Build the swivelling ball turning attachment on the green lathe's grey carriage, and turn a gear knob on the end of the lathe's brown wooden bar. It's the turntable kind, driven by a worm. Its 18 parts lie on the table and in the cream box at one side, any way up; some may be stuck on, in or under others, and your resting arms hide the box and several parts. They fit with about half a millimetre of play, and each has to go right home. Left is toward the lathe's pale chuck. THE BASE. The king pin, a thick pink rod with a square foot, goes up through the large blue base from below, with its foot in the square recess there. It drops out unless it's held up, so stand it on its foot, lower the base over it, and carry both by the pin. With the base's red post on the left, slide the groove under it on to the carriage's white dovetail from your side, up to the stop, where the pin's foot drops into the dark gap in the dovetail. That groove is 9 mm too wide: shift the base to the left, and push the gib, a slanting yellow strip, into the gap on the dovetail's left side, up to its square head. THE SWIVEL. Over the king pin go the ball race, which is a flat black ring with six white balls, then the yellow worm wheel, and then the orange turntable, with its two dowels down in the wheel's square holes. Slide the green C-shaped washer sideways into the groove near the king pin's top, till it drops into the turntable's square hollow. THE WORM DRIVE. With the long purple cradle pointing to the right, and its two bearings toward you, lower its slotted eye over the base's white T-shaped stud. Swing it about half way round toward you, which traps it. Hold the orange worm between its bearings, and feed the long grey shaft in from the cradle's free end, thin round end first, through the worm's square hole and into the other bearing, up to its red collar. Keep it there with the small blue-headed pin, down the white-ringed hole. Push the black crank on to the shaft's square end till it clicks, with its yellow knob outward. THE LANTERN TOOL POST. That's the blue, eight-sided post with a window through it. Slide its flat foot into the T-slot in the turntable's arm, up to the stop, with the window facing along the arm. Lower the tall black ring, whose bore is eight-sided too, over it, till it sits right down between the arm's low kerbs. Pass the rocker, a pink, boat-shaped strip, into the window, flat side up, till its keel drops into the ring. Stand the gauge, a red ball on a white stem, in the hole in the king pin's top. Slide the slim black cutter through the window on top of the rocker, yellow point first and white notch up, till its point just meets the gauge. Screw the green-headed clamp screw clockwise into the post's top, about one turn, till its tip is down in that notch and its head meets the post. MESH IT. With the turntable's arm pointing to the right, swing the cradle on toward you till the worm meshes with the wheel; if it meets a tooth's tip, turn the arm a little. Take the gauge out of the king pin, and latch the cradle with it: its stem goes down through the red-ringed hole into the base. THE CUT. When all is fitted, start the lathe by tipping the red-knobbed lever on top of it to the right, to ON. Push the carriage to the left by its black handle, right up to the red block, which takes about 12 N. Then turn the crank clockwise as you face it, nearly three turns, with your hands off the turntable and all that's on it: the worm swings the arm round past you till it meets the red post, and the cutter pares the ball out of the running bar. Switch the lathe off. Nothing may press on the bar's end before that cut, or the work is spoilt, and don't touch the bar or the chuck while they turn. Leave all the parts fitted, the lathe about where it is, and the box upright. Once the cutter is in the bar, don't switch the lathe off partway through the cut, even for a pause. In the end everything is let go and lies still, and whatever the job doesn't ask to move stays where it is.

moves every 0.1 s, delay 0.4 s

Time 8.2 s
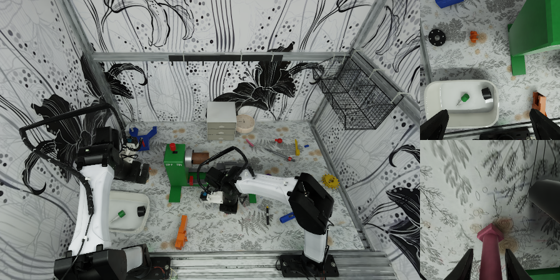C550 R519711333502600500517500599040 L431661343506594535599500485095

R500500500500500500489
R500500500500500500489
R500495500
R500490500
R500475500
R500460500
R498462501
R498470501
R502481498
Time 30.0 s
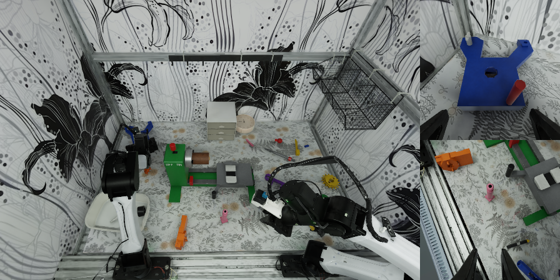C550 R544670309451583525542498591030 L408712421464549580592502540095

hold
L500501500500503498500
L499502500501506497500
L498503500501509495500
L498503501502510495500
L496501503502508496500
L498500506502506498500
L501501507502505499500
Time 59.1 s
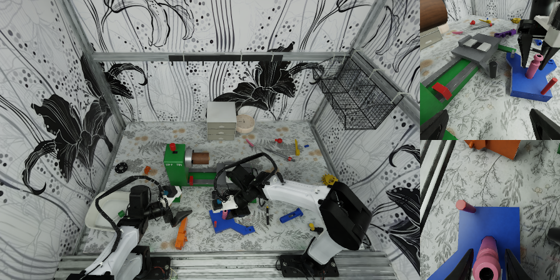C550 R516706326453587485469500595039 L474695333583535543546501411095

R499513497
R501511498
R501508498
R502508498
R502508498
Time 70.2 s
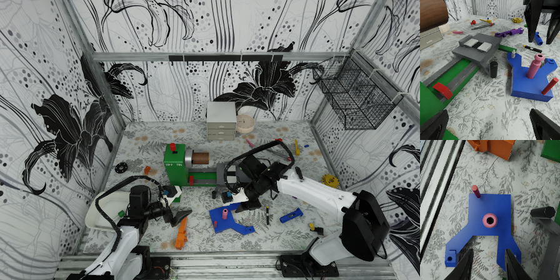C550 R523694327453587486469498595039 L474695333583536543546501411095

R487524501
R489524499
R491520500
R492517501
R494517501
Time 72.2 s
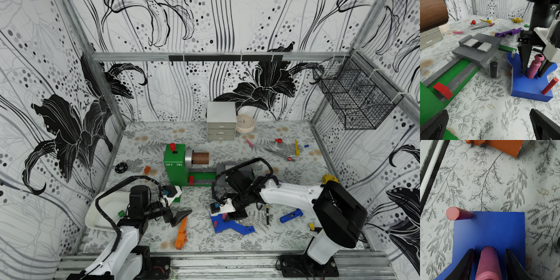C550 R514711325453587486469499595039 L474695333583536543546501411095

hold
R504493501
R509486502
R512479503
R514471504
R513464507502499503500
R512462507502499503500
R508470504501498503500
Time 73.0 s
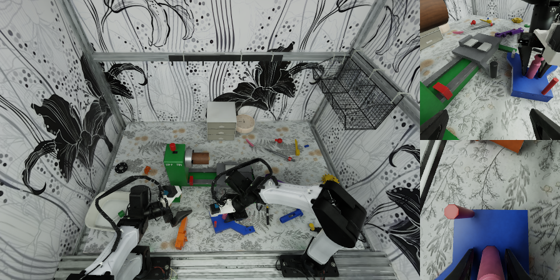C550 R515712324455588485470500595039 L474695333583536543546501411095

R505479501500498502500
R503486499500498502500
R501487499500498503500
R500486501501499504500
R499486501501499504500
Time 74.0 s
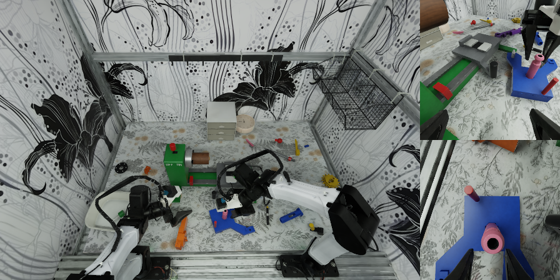C550 R520703326455588486470500595039 L474695333583536543546501411095

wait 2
R505491503
R511481505
R513474505
R514473503
R510484498
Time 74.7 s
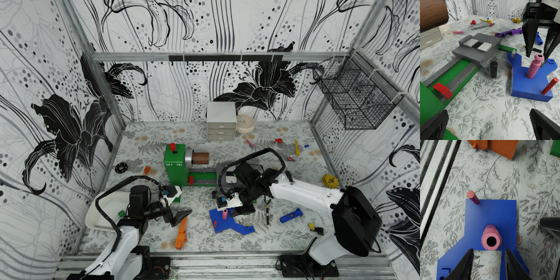C550 R520701326453587486469499595039 L474695333583536543546501411095

R507495495498499498500
R504502495498499498500
R502502496
R501502497
R500502498
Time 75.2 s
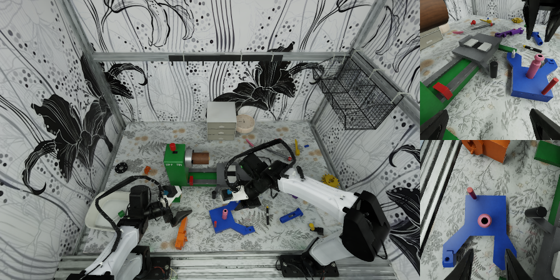C550 R524692329452587488470497595039 L474695333583536543546501411095

R500501498
R500501498
hold
R494512497
R488523496
R482533495
R480537496
R484530501
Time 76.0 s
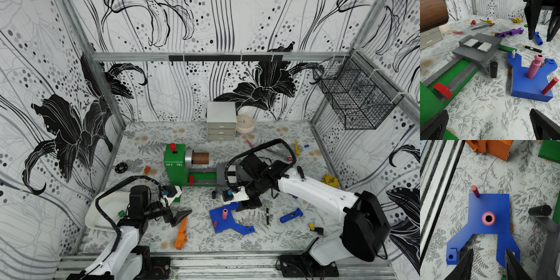C550 R524692328453587487470498595039 L474695333583536543546501411095

R486526503
R487523504501503499500
R488524503
R490525502500502498500
R494521503501503498500
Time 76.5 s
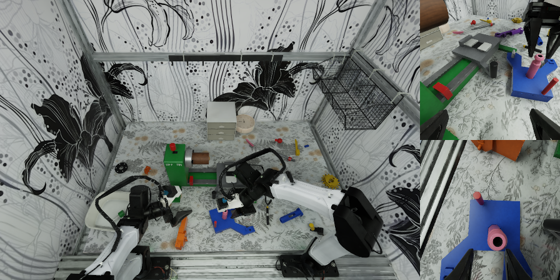C550 R520700325453587484467499595039 L474695333583536543546501411095

R495519502501503498500
R495518502501502498500
R495519502501502497500
R496520501501502497500
R497520501500502497500
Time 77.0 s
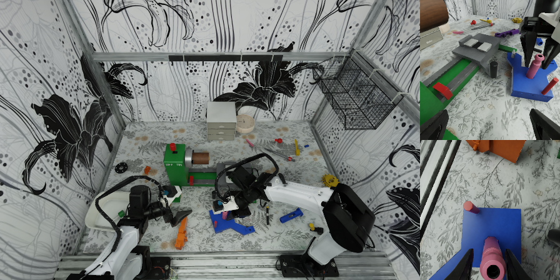C550 R516705325451586485468499595039 L474695333583536543546501411095

R498517501500502497500
R499515502500502497500
R500512502501502497500
R500512501501502497500
R501512501500502497500
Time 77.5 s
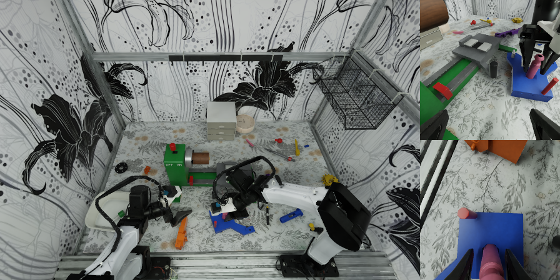C550 R514708324451586485468498595039 L474695333583536543546501411095

R501512501500502497500
R502510501500502497500
R501506501
R500502501
hold
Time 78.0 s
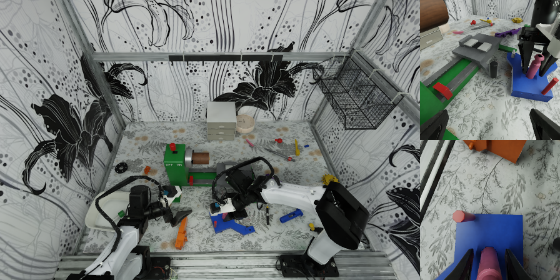C550 R513709324451586486468498595039 L474695333583536543546501411095

hold
hold
hold
R504493501
R509486502
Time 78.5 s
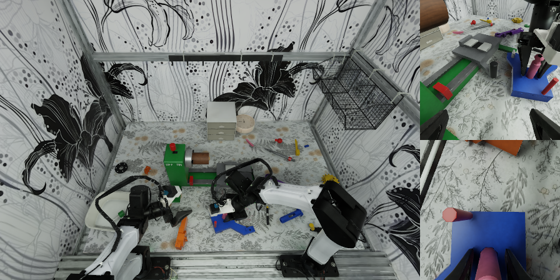C550 R514711325453587487470498595039 L474695333583536543546501411095

R512479503
R514471504
R513464506502499502500
R512462506502499503500
R509471503501498503500
R506480501
R503486499
R501486500500498503500
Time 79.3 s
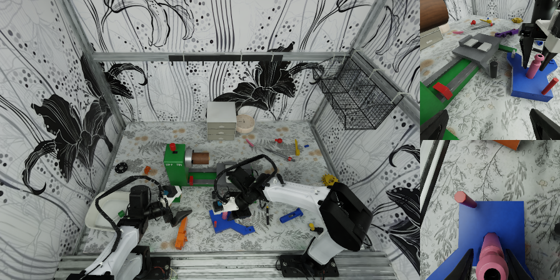C550 R518707325455588486471500596039 L474695333583536543546501411095

R499486501501499504500
R499485502501499504500
R498486502501499504500
R498490501501499503500
R499496500
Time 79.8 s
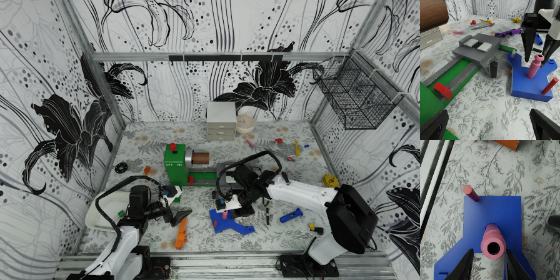C550 R520704326456589486470501595039 L474695333583536543546501411095

hold
hold
hold
hold
R506491502
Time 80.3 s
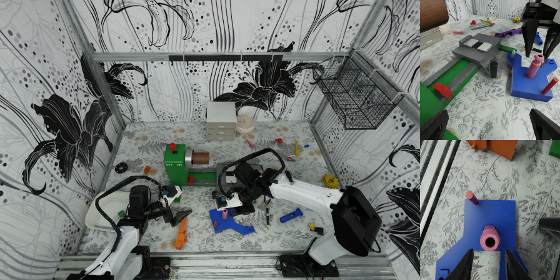C550 R519701326453587486469498595039 L474695333583536543546501411095

R511481504
R514474505
R514471503
R510482498
R507493495
R504501494498499498500
R502502496
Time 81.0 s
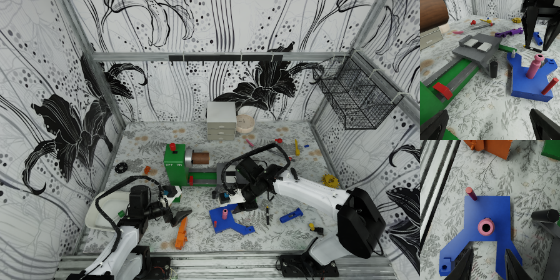C550 R522695328452587488470497596039 L474695333583536543546501411095

R501501498
hold
hold
hold
hold
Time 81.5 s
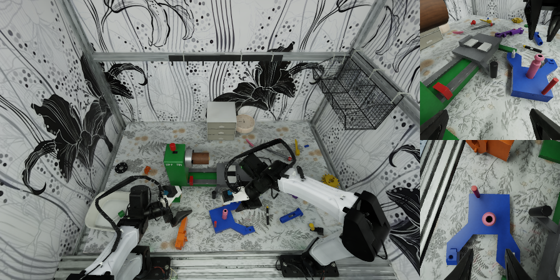C550 R524692328453587487470498595039 L474695333583536543546501411095

R493511498
R487522496
R483533496
R481538495
R485531500
R486527503
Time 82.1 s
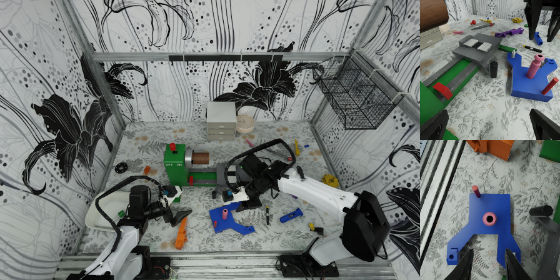C550 R524692328453587487469498595039 L474695333583536543546501411095

R488524504501503499500
R489525502501503499500
R491525501500503498500
R494520502501503498500
R495518502501502498500
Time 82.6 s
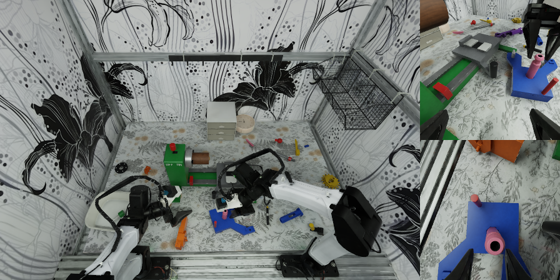C550 R518701325452586485468499595039 L474695333583536543546501411095

R496518502501502497500
R496520501500502497500
R497521500500502497500
R497521500500502497500
R498518500500502497500
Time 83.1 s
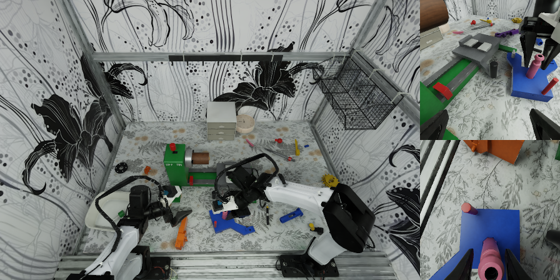C550 R515705325451586486468498595039 L474695333583536543546501411095

R499515501500502497500
R501513501500502497500
R502512500500502497500
R502513500500502497500
R502513500500502496500
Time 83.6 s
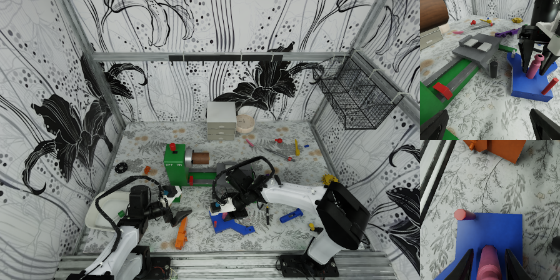C550 R513708325451586485468498595039 L474695333583536543546501411095

R502511500500502497500
R501506501
R501502501
hold
hold
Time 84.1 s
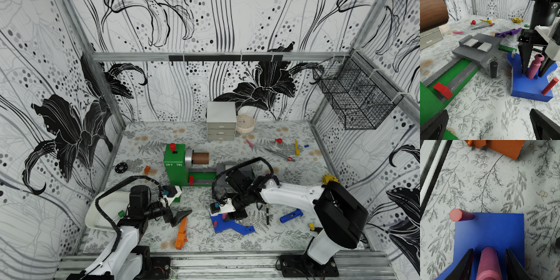C550 R514711324452587486469499595039 L474695333583536543546501411095

hold
hold
R504493500
R508485501
R512479502
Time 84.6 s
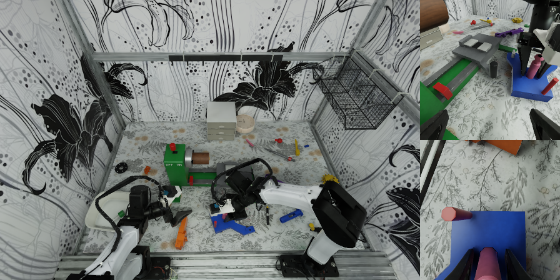C550 R514712325453587487470498595039 L474695333583536543546501411095

R514471504
R513465507
R512463507502499503500
R508471503501498502500
R505480500
R502486499
R501487500500498503500
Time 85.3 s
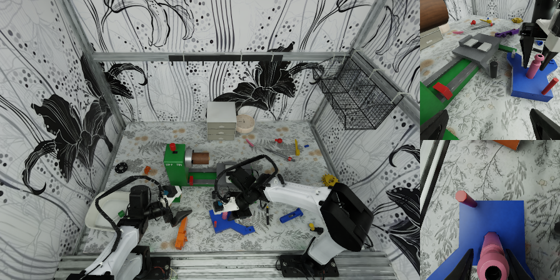C550 R518707325455588487471500596039 L474695333583536543546501411095

R500487502501499503500
R499487502501499504500
R498487502501499504500
R498490501501499503500
R498494501
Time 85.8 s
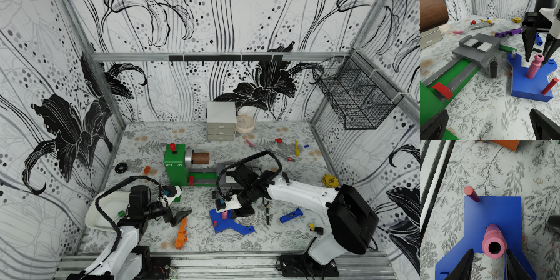C550 R520704325456589486470501596039 L474695333583536543546501411095

hold
hold
hold
hold
hold
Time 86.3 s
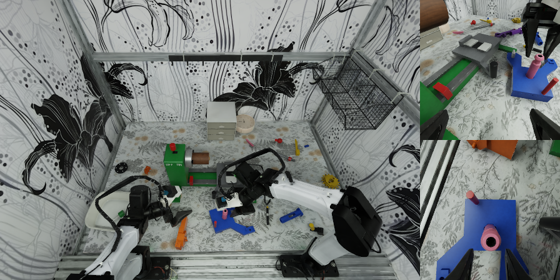C550 R520701326453587487470498595039 L474695333583536543546501411095

R496509499
R492516498
R492516498
R492522497
R492525495498500498500
R492526494498501498500
R494523494498501498500
R495520495
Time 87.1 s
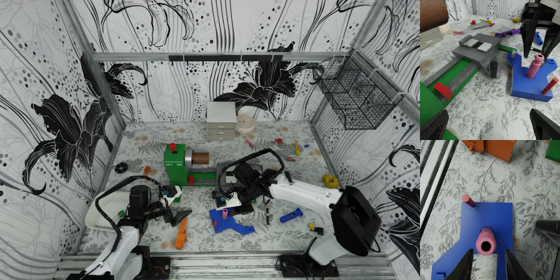C550 R518701327452587488469496595039 L474695333583536543546501411095

R495519496
R495520495499501497500
R496521494499501497500
R497522494499501497500
R499520496499501497500
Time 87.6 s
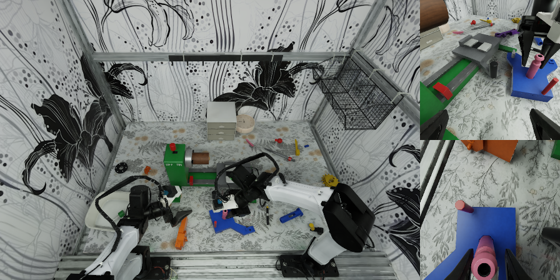C550 R515705326451586487469497595039 L474695333583536543546501411095

R500517497499501496500
R501515496499501496500
R501514496499501496500
R501513496499501497500
R501513497499501497500
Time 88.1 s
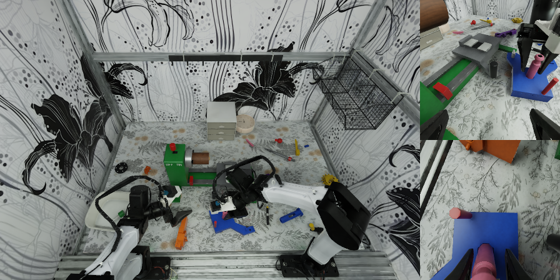C550 R514708326451586487469497595039 L474695333583536543546501411095

R502512497500501497500
R503508498
R502504499
hold
hold
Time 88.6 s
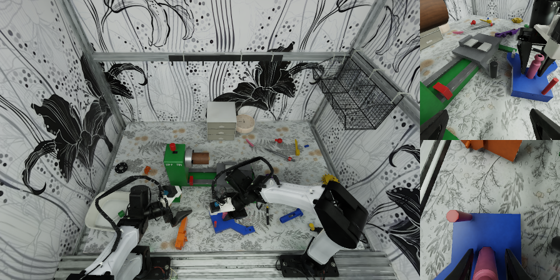C550 R513709325451586486469498595039 L474695333583536543546501411095

hold
hold
hold
R500499500499500500469
R500499500499500500469
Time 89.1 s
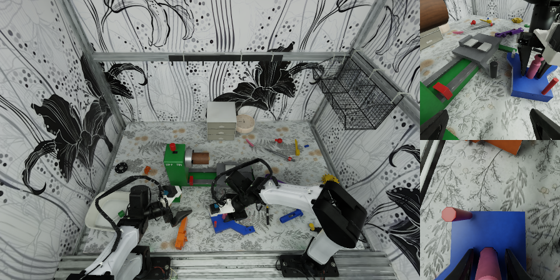C550 R514712325453587487470498595039 L474695333583536543546501411095

R500499500500499500484
R500499500499499500489
R500499500499500500489
R500499500499500500489
R500494500
R500489500
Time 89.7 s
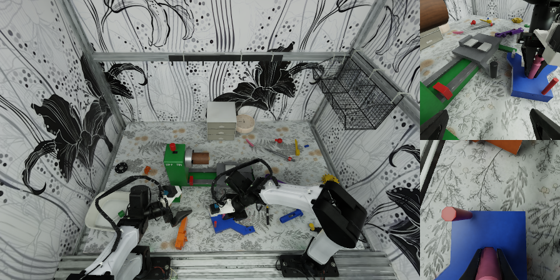C550 R514712325453587487470498595020 L474695333583536543546501411095

R499474500
R498461500
R498464500
R499472499502499503490
R498478501503499504490
R496480502504499505490
R494480504504500506490
R492480505505499506490
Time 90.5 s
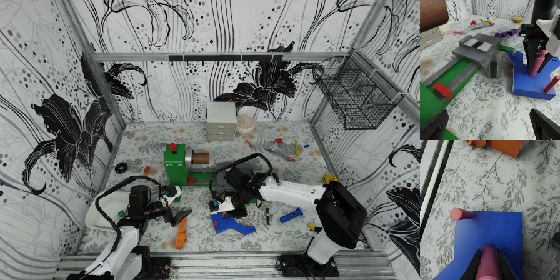C550 R514707324457589484470502595020 L474695333583536543546501411095

R492481506505499506490
R493486505503499505490
R496493503502500503490
R498498501
R498500500
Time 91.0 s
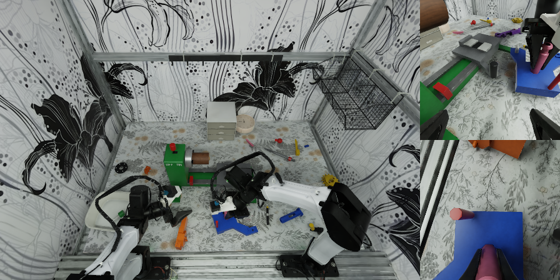C550 R515704324457589485470502595020 L474695333583536543546501411095

hold
hold
hold
hold
hold
hold
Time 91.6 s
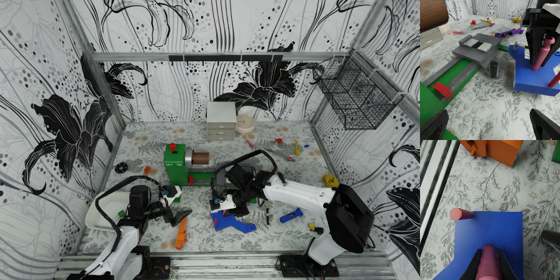C550 R514702325454588487470499595020 L474695333583536543546501411095

hold
hold
R502486505499502500490
R503470511500504500490
R508448523500508500490
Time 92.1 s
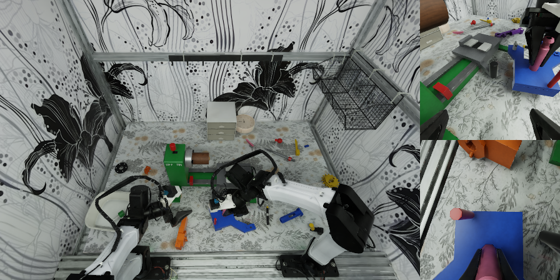C550 R514702325454588487470498595020 L474695333583536543546501411095

R514433533501512500490
R525445545499519499490
R535466550497523497490
R534510537493520495490
R526541524492515494490
R514554514493508494490
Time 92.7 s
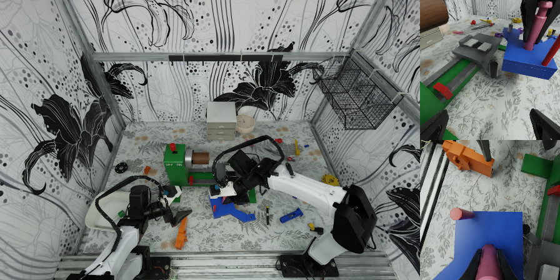C550 R514686334450586494478494597020 L474695333583536543546501411095

R506555513494504495490
R502536513498503497490
R501520513
R501510509
R501509506
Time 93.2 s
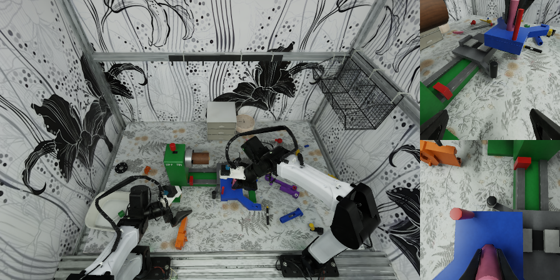C550 R523688346451587500497498600020 L474695333583536543546501411095

R503510504
R504511503498502498490
R504511502498502497490
R504510502498501497490
R502506501
